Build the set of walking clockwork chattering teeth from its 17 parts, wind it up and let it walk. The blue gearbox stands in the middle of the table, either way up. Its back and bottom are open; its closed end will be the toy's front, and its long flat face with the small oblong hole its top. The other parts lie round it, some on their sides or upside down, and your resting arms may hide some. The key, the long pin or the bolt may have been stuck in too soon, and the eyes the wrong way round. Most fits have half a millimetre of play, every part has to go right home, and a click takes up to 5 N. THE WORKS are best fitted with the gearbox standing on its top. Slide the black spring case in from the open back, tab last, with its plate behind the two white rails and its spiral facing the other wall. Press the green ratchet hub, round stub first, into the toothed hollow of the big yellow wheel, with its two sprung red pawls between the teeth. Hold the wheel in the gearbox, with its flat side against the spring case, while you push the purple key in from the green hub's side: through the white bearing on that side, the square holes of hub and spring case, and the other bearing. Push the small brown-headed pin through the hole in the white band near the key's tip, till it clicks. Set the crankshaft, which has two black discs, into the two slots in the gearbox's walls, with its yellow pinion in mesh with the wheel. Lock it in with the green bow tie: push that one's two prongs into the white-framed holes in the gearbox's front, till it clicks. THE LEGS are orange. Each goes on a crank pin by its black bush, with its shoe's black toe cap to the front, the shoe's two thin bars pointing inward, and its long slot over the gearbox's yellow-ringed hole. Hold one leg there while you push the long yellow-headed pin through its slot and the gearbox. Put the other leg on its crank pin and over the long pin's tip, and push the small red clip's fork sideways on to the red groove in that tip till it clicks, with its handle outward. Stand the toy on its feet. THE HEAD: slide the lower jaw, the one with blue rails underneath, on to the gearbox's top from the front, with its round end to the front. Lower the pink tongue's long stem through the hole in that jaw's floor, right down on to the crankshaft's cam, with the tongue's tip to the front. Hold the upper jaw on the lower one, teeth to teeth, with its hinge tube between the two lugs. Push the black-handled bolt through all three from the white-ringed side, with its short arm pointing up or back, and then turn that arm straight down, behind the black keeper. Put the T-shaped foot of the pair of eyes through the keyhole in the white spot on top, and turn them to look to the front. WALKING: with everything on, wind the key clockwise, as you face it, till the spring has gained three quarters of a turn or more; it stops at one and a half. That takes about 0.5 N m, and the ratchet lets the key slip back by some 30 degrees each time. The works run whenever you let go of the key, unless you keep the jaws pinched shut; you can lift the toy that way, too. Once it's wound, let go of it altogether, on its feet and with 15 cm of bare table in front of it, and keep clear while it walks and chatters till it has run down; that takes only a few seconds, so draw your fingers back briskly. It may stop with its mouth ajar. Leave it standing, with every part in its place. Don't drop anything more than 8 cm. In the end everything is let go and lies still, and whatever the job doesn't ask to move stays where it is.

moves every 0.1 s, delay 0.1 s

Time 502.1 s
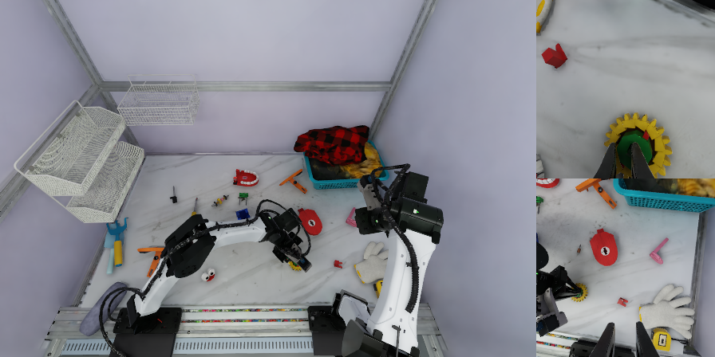C552 R567655332491587549598500518018 L531719323554581476428529437025

L497494497
L497495497
L497495498
L498495498
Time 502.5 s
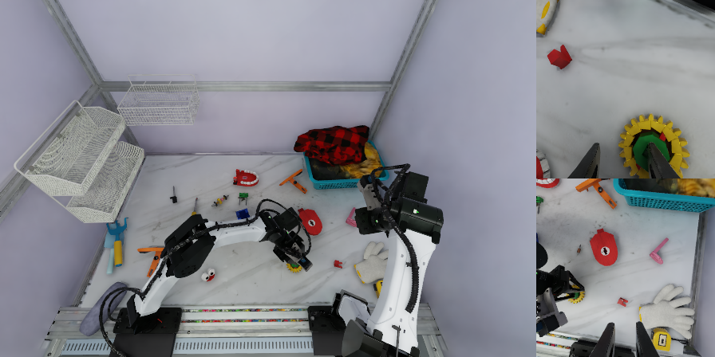C552 R567655332491587549598500518018 L531719323554581476428529437040

L500495499
L499495499501496501500
L498495499501492503500
L497496498502489504500
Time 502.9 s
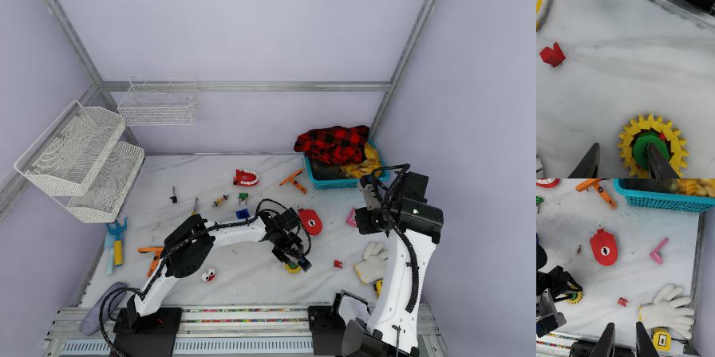C552 R567655332491587549598500518018 L529719322551583476428526436040

L496496498502486505500
L498496500502489502500
L501496503501492500500
L504495505501495497500
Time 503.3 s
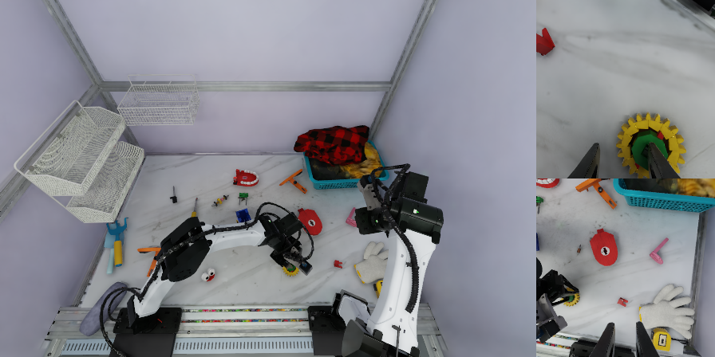C552 R567655332491587549598500518018 L527719320546587482432522430040

L505495505501497496500
L505495505501498496500
L505495505501498496500
L505495505501498496500
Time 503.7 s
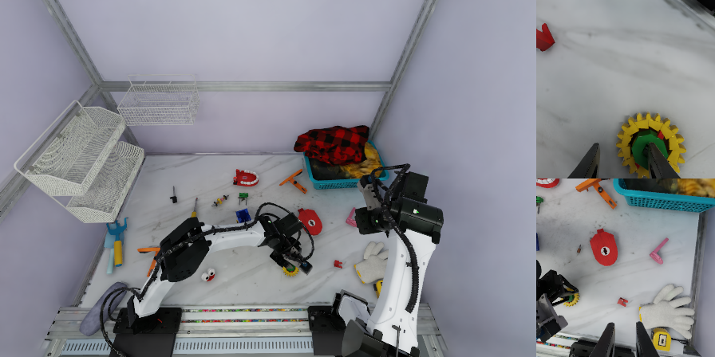C552 R567655332491587549598500518018 L526719320546587483434521428040

L505495504501499496500
L505495504501499497500
L505495503
L505495502
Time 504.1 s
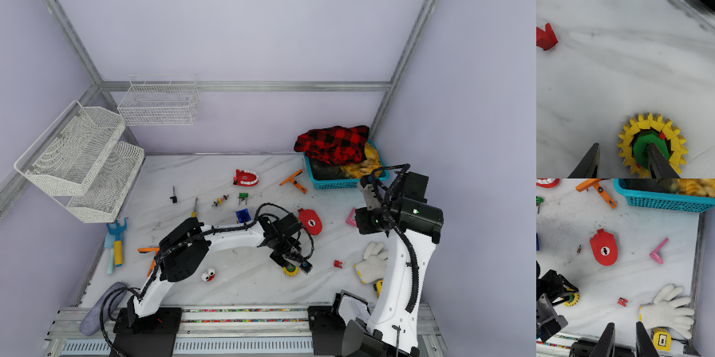C552 R567655332491587549598500518018 L527719320547587484435522428041

L504496502
L504496502
L503496501
L503497500
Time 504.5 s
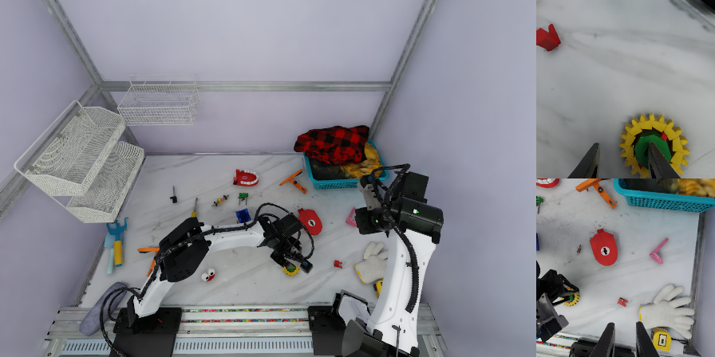C552 R567655332491587549598500518018 L527719321548586484435523428041

L503497501
L502497501
L502497501
L502497500
L502497500
L502497501
L501498501
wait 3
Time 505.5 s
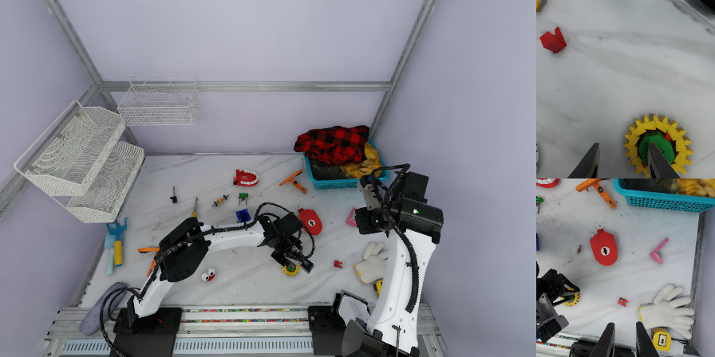C552 R567655332491587549598500518018 L528718321549586485435524428041

L499492499
L499483499
L497480498499500503500
L494479497499500505500
L488489495498500512500
L481500494497499517500
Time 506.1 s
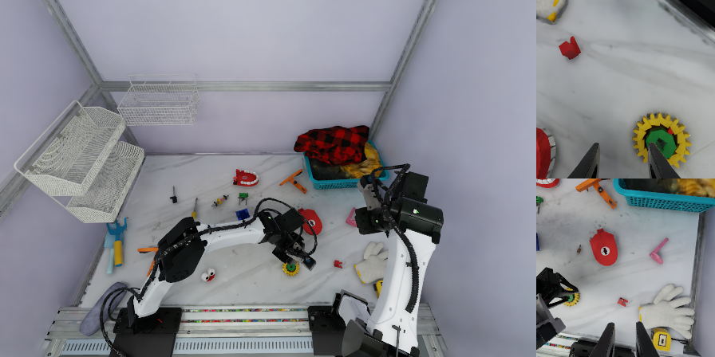C552 R567655332491587549598500518018 L529711322549586485435524428041

L481507494498499516500
L478519492497499519500
L477528490496499521500
L479528492496499521500
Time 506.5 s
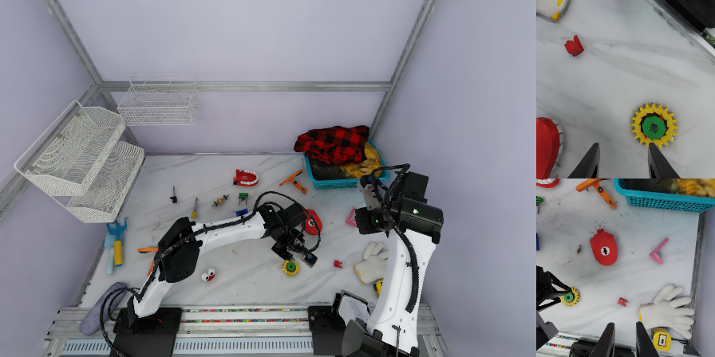C552 R567655332491587549598500518018 L527706322543589485434520427041

L481529492496499519500
L479531492496499520500
L478530491496499520500
L481528492497500518500
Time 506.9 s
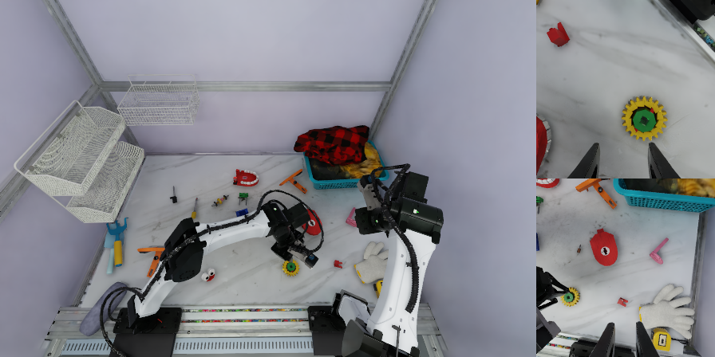C552 R567655332491587549598500518018 L525707321533593485433512426041

L482526492497500515500
L485525493497500513500
L487524494497500511500
L489524495498500510500
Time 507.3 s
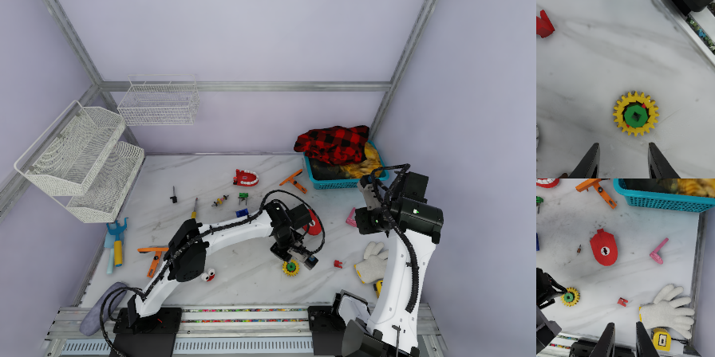C552 R567655332491587549598500518018 L523708321528595484433507426041

L490524495498500509500
L491522496498500508500
L493514497499500505500
L496505498
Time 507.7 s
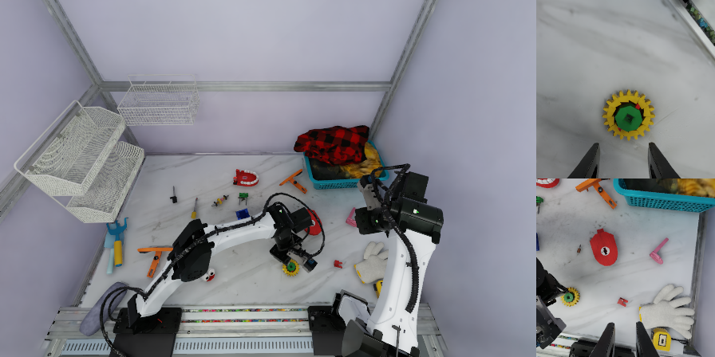C552 R567655332491587549598500518018 L521713320521596482433501426041

L498500499
hold
hold
hold
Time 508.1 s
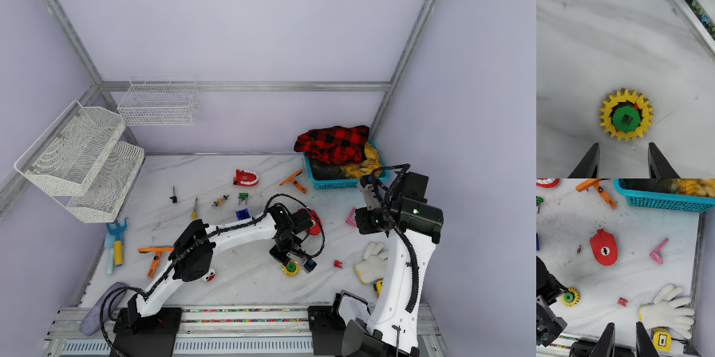C552 R567655332491587549598500518018 L520714320520596482433500426041

hold
L501497500
L501497501
L501496501
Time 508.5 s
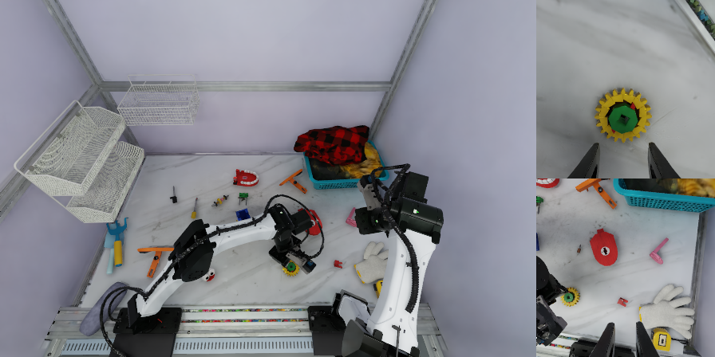C552 R567655332491587549598500518018 L520714319519597482433499426041

L502497501
L502496501
L502496501
L502496501
L502496501
L501496500
L501497500
L501497500
L501497500
L500497500
L500498500
hold
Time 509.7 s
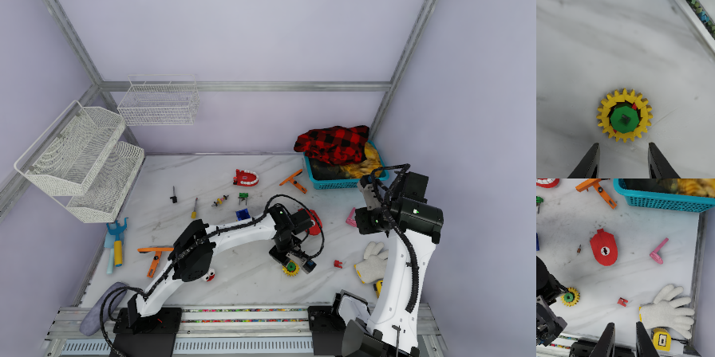C552 R567655332491587549598500518018 L520714319520596482433500426041

hold
hold
hold
L500500500499500501540
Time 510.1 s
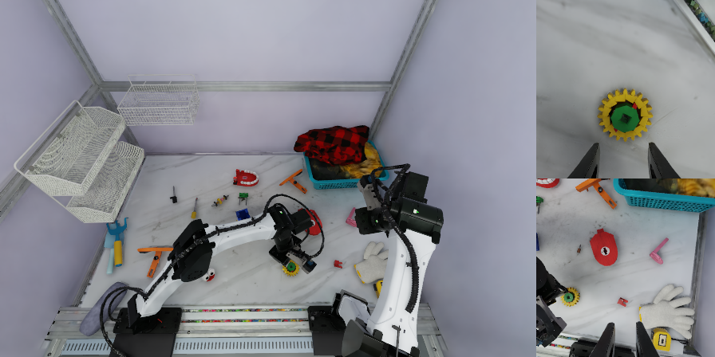C552 R567655332491587549598500518018 L520714319520596482433500426041

L500500500499500500540
L500500500500500500532
L501500500500500500512
L500500500499500500507
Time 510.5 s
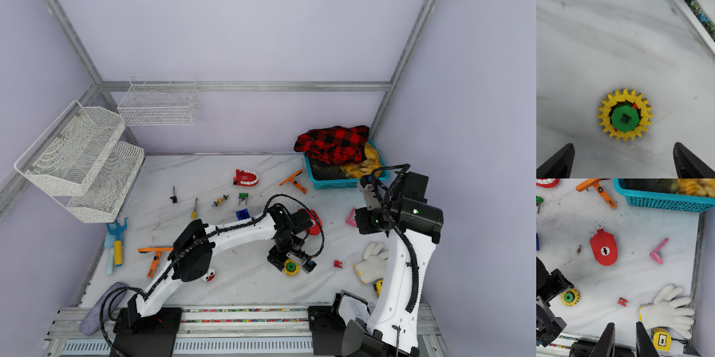C552 R567655332491587549598500518018 L520714319520596482433500426087

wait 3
L503508498
L505515496500501500500
L504517496
L504522494
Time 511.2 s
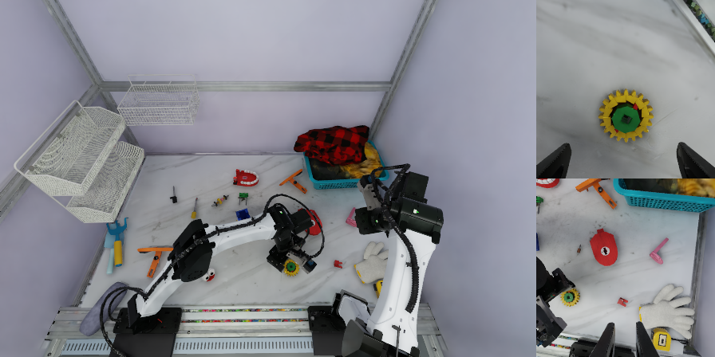C552 R567655332491587549598500518018 L521714319521596483433501426090

L502526494
L501529493499500503500
L500530494499500503500
L500528495499499504500
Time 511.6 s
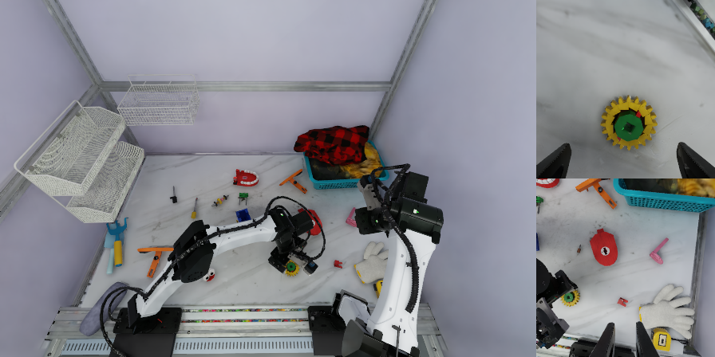C552 R567655332491587549598500518018 L522715319523596483432503427090

L499529495498499504500
L499530496498499504500
L499531495498500504500
L498532495498500504500
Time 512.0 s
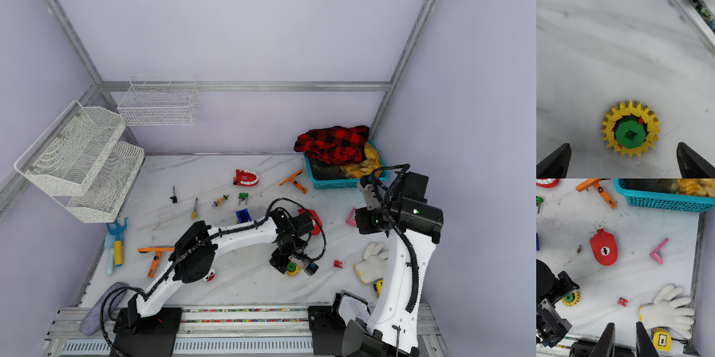C552 R567655332491587549598500518018 L523716318523596483432504426090

L497530494498500505500
L496528494498500505500
L496525494498500505500
L496523495499500504500
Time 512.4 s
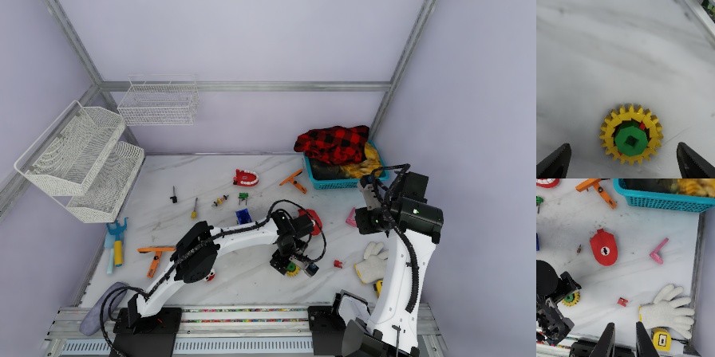C552 R567655332491587549598500518018 L523718318523596483432503426090

L496523495499500504500
L496523496499500504500
L496520496499500504500
L497514498499500503500
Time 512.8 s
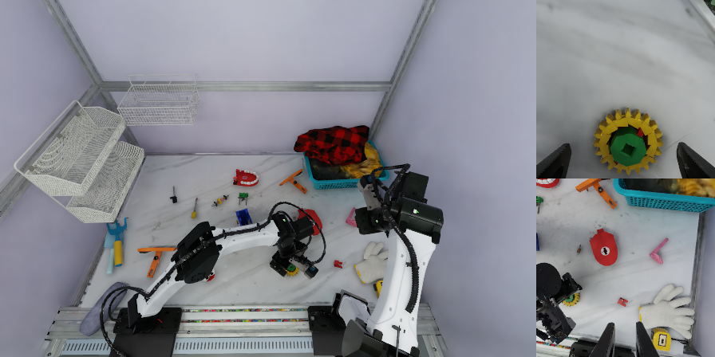C552 R567655332491587549598500518018 L523722317521596482432501427090

L498506500
hold
hold
L499500501500500500460
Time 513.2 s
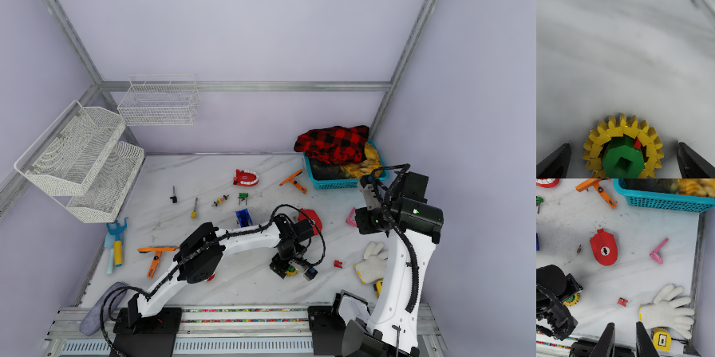C552 R567655332491587549598500518018 L522724317520596482432500427090

L499500501500500500460
L499500501500500500460
L499500501500500500460
L499500501500500500460
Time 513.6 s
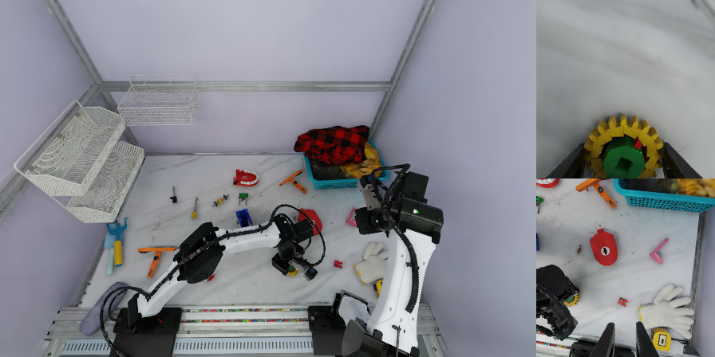C552 R567655332491587549598500518018 L523724317520596482432500427064

L499500501500500500460
hold
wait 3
R500500500500500500521 L499490500
R500500500500500500521 L499480500
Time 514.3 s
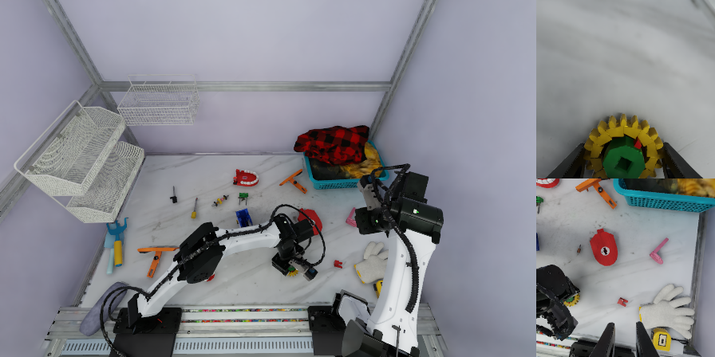C552 R567655332491587549598500518023 L523724317520596482432500427064

R500500500500500500512 L493469504501499498490
L488459509502499495490
R491503500501501504500 L482451516503498490490
R482505501503502508500 L478443523505498485490
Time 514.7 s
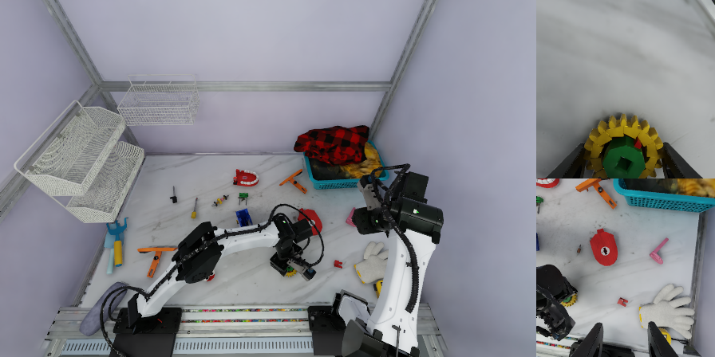C552 R567656332491587549598500518039 L519723317518597481433498426064

R477506501503502510500 L481445525505499483490
R470505503505503513500 L486447525506500481490
R466505505507504515500 L488450522506501480490
R463506506507505517500 L486453520505501481490
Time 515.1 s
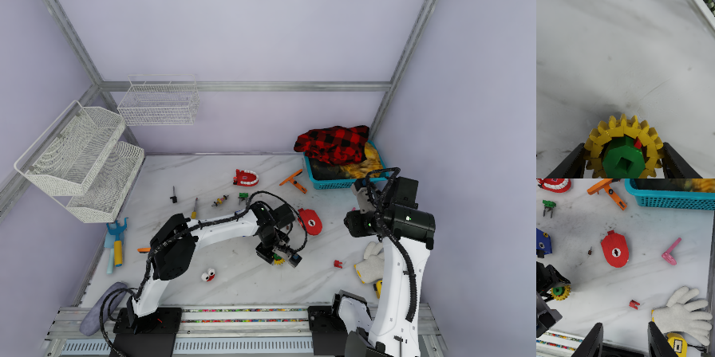C552 R560658331485585550598507518039 L509712324527595485436506423064

R462505507508506518500 L485451522506501480490
R462503509508507519500 L486448524506501479490
R463503510508508520500 L485449522507502479490
R463501511508508520500 L485449522507502479490
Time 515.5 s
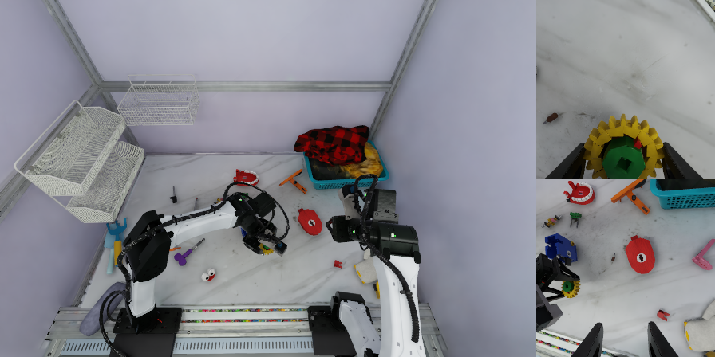C552 R548662330473580554596521517039 L501704331539591489440516421063

R463500512509509521500 L484449520507502480490
R464499513509509520500 L485450520507502480490
R464499514510510520500 L484449520507503480490
R464498517510511521500 L482449519507503480490
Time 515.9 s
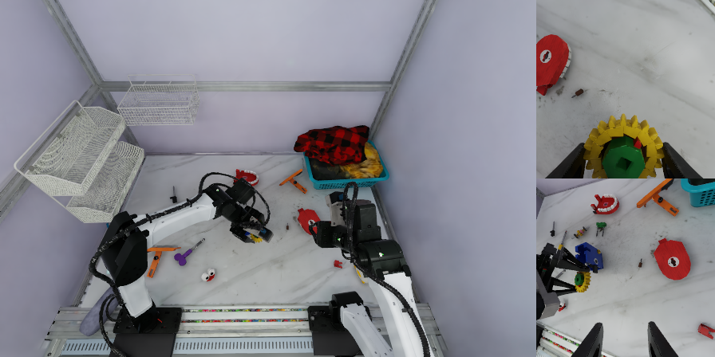C552 R535666329460571558591537517039 L492694338551586493446526420063

R467496517510512520500 L484452517507503481490
R466492518511513521500 L485454514507503482490
R463491519512513523500 L487456512507504483490
R467489518512513522500 L491460509506504484490
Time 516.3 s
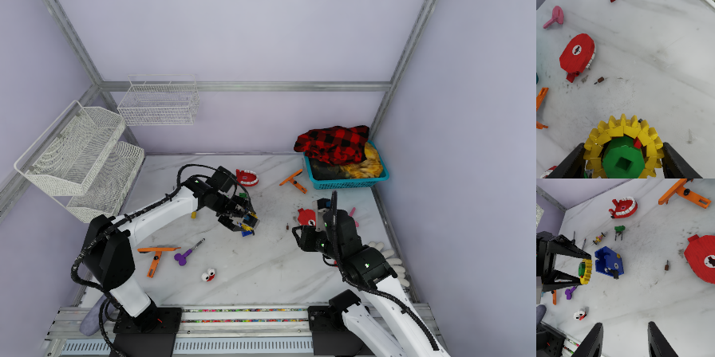C552 R522670329451562561585551516039 L485686345561579498451535420063

R466488519512514523500 L496467504505504487490
R464485519513514525500 L502472499504504490490
R467485518512512523500 L505476496504504492490
R469486518511512523500 L505477496504504493490
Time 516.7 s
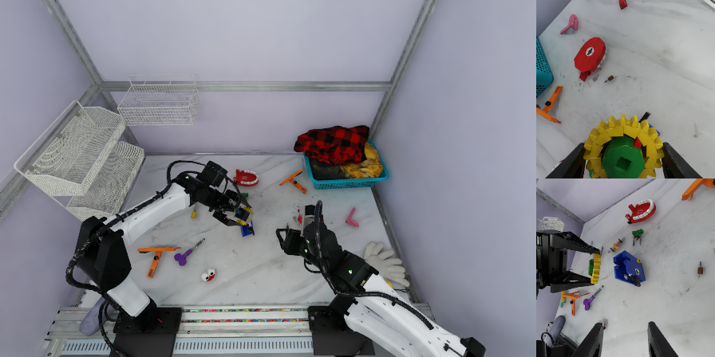C552 R510674330445551566577562516039 L482683348566575498453539421063

R471481518512512523500 L504477497504503493490
R472480515512511523500 L504477497504503493490
R477480513510510521500 L504479498504502494490
R487476513509509518500 L503485499503501496490
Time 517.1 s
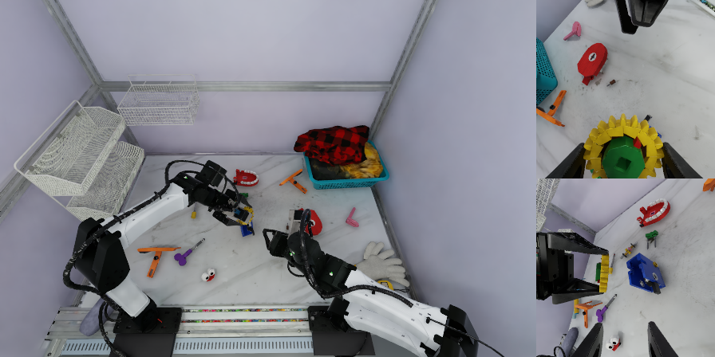C552 R500678332443541571569571514039 L483680347569573498453542422063

R490476511508508516500 L502492501502501498490
R491478509508507515500 L502497503
R490486506507505512500 L502498503
R491489505506505511500 L501498503
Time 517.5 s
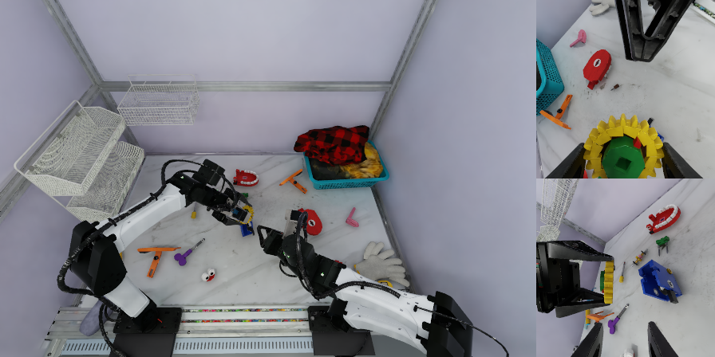C552 R496676334443533575563576515039 L483677346570571498453544423063

R492487506506505511500 L501500503
R492486505506505511500 L500501502
R493487505505505511500 L500502502
R495487504505504510500 L500503501
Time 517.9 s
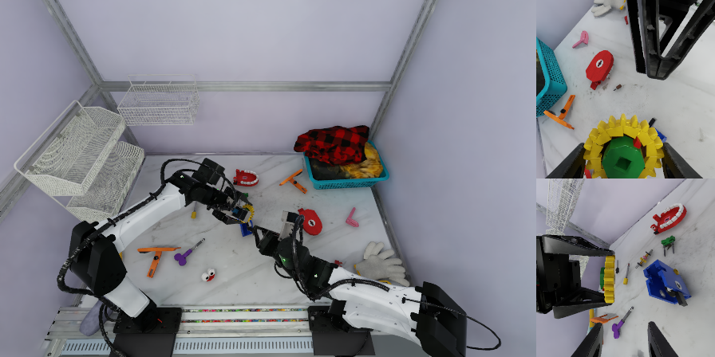C552 R493677334442529576560579516039 L483676347571570499454545424063

R498486504504504508500 L500503501
R500486504504504507500 L500504501
R501488503503503506500 L500503501
R501489503503503506500 L500503501
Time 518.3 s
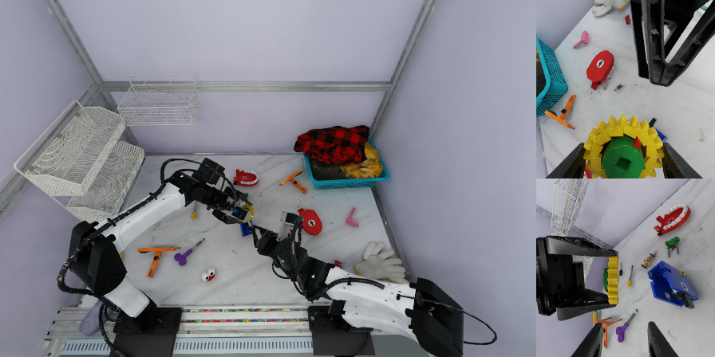C552 R492676335442526578557580516039 L483676347571570499454546424063

R501490503503503505500 L500503501
R501492502502502504500 L500503501
R501495501501502502500
hold
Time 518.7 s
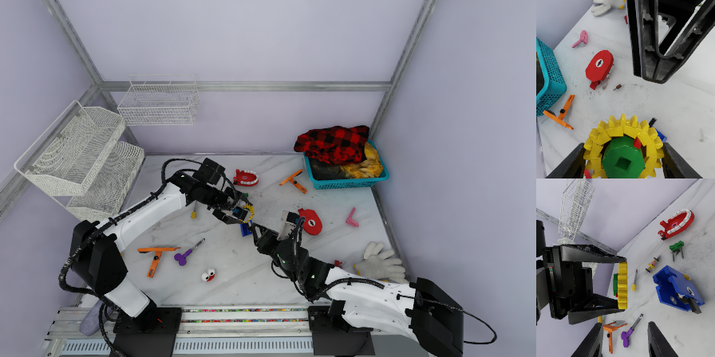C552 R492674335443522579555582517039 L483677347571571498453545424063

hold
hold
hold
R496501505
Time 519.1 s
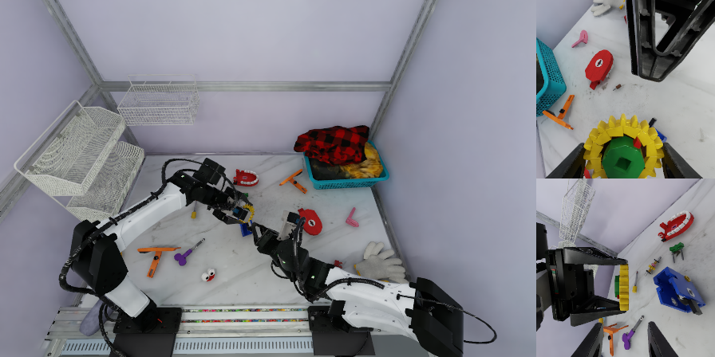C552 R492673335444521580554582516039 L483677347571571498453545424063

R492503509
R489503513499500499500
R488498514
R489490512
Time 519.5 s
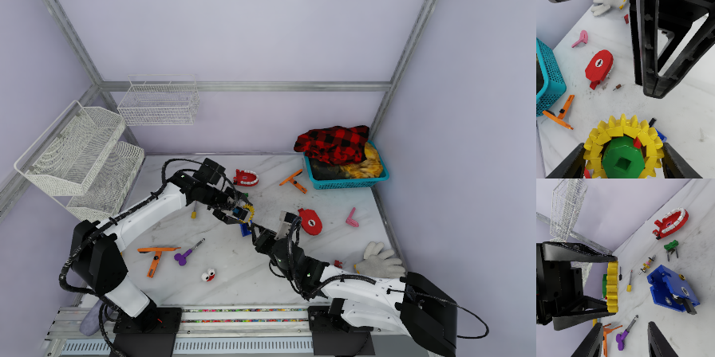C552 R491678337445525580557581514039 L483677347571571498453545424063

R489486510502499504500
R489487509502498504500
R489489510502498503500
R491489509502498503500
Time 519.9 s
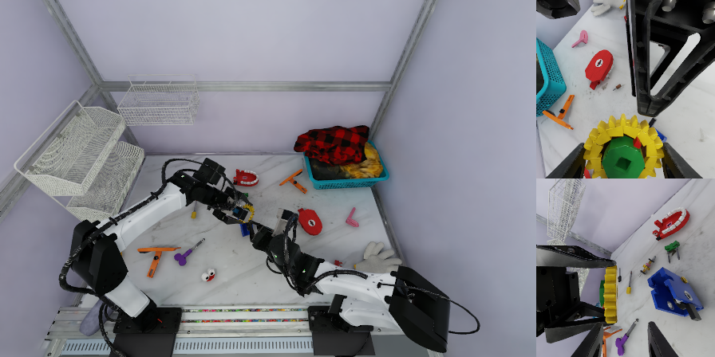C552 R489678340446525580557581513039 L483677347571571498453545424063

R490488508502498503500
R490488508502498503500
R490488508502498502500
R492489507502498502500
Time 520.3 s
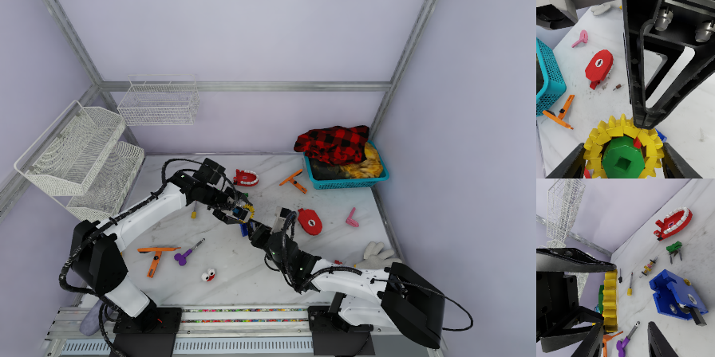C552 R488678342445525580556581513039 L483677347571571498453545424063

R494489505502498502500
R494489504502498502500
R495489503
R495490503
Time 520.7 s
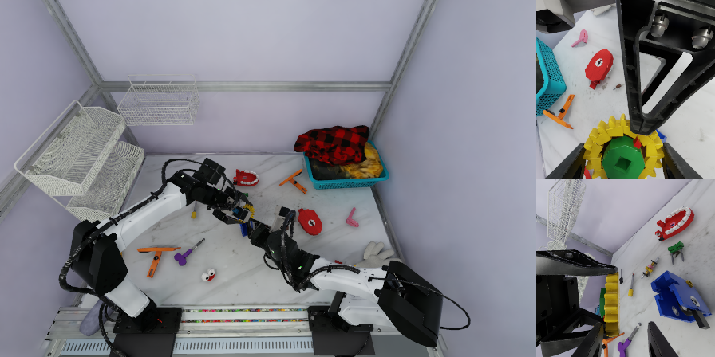C552 R487678342445524580556582513039 L483677347571571499453545424063

R495490503
R495491503
R497495502
R499498501
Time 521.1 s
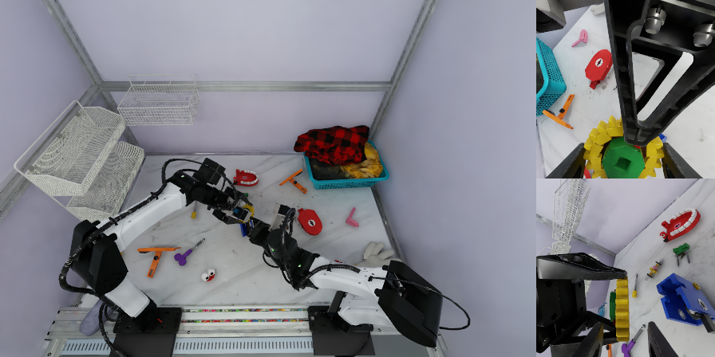C552 R486676343444523580554583515039 L483677347571571499453545424063

hold
hold
R500500500500501500462
R500500500500501500462
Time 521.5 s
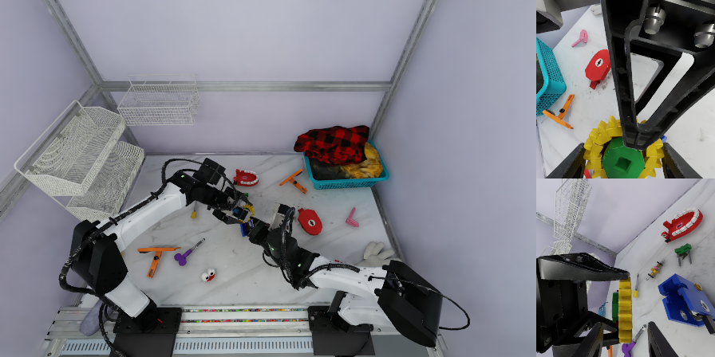C552 R486676343443522579555582516028 L483677347571571499453545424063

R500500500500501500483
R501500501500501500491
R501500501500501500491
R501500501500501500491
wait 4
L500500499500500500516
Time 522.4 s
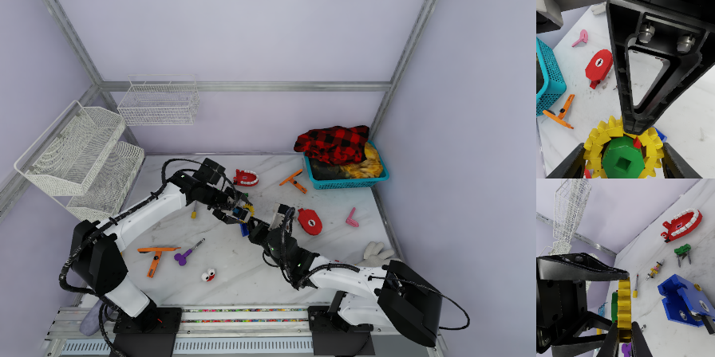C552 R486676343444522579555582516011 L483677347571571499453545424063

L500500499500500500516
L500500499500500500514
hold
hold
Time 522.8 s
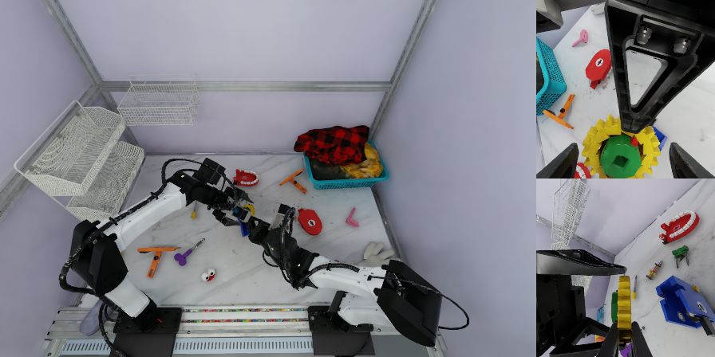C552 R486676344445523580555582515011 L483677347571571499453545424077

R499499498
R499499498
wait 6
R499492496502499495491 L491493500
R500484494504499491491 L484485499
R500483491508499484491 L477481498499497500500
R503489491510501478491 L474476496498494499500
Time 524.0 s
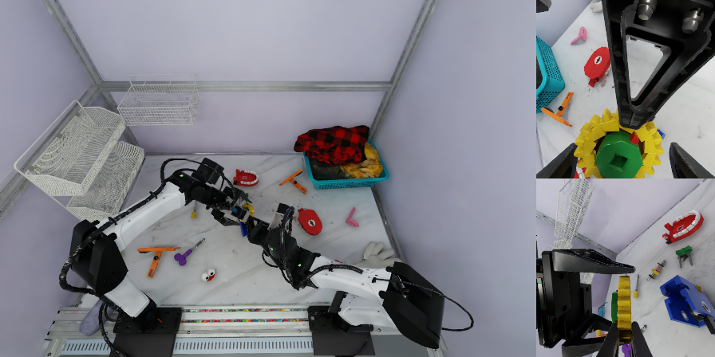C552 R485672342444522580556581518011 L481677348570572499454544423077

R506507490511502472491 L474478492497489498500
R508519491511503469491 L474484489495484498500
R509527492512504469491 L473494487491479499500
R510533493513504469491 L472500490489476500500
